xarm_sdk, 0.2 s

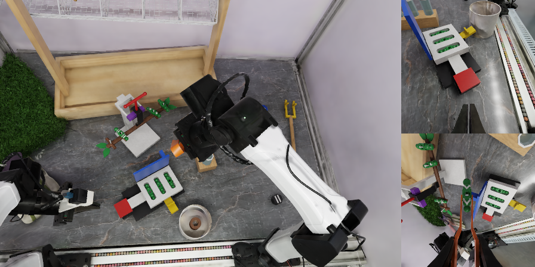R 267 -43 259, 20 42 -89, -73 -54 -42, 28. L 151 190 93, -1 -84 -55, -100 1 0, 0. Camera 5 -6 865, 42 -13 -90, -6 -99 11
right.set_servo_cartesian([266.6, -43.3, 258.9, -154.7, 11.3, -48.2])
right.set_gripper_position(266)
left.set_servo_cartesian([151.2, 189.9, 92.8, 179.8, -56.8, -90.3])
left.set_gripper_position(0)

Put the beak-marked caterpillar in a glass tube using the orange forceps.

right.set_servo_cartesian([278.3, -64.0, 255.8, -156.9, 23.3, -55.4])
right.set_gripper_position(220)
left.set_servo_cartesian([151.2, 189.9, 92.9, 179.8, -56.8, -90.3])
